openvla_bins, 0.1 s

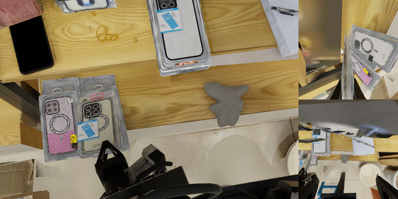R 245 -129 427, -6 -26 96, 99 -16 1, 92. L -97 111 800, -28 -67 69, 16 68 72, 14. Camera 698, 0 -22 -97

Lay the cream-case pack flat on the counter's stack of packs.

128 128 128 128 128 128 255 128 128 128 128 129 128 0
